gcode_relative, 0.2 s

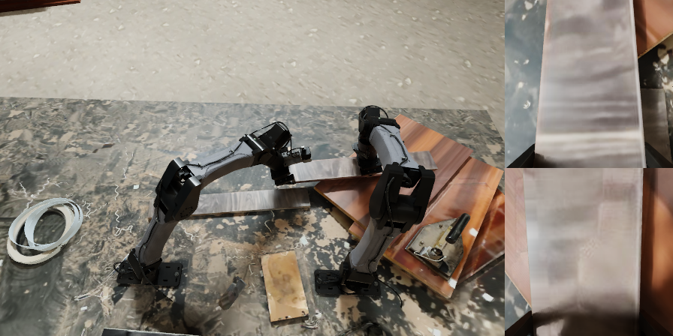R 383 -409 99, 8 -33 -94, -99 -13 -4, 79. L 345 -137 93, 9 -59 -80, -99 -15 0, 79. Camera -116 -23 897, 51 2 -86, 4 -100 0

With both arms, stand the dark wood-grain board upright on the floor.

T1 G91 G1 X5.5 Y16.3 Z2.1 A0.8 B-2.3 C0.2 S55.4
T2 G91 G1 X1.9 Y15.9 Z3.6 A0.7 B-2.2 C0.3 S55.7
